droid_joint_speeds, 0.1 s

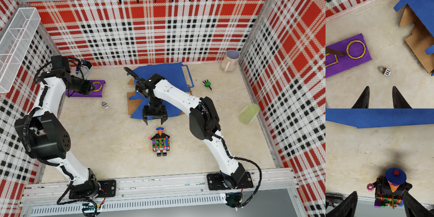R joints 44 136 126 -88 -15 40, 277 22 96, -27 8 -96, 3 -100 -9, 69. L joints 10 104 91 -49 19 32, 447 330 184, 49 -24 -84, -44 -90 -1, 35. Camera -111 3 874, 51 -3 -86, -6 -100 0

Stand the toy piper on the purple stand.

[0.00, -0.01, -0.03, 0.04, -0.04, -0.01, 0.26, 0.09, 0.20, 0.31, -0.06, -0.09, -0.16, 0.62]
